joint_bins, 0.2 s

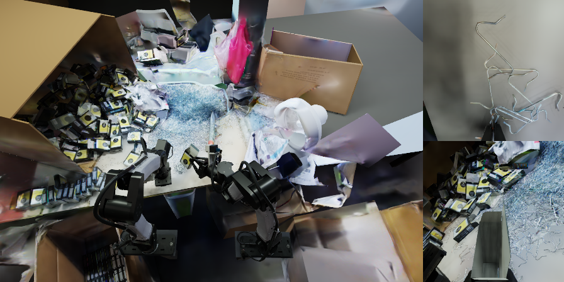R joints 35 115 30 76 -18 36, 335 69 94, 59 79 -14, 58 -54 -61, 22. L joints -7 97 51 -45 0 -107, 264 196 13, 1 0 -100, 98 19 1, 1. Camera -92 -6 978, 51 0 -86, 2 -100 1

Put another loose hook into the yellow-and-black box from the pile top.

128 127 128 129 130 128 52 129 123 144 106 131 132 0
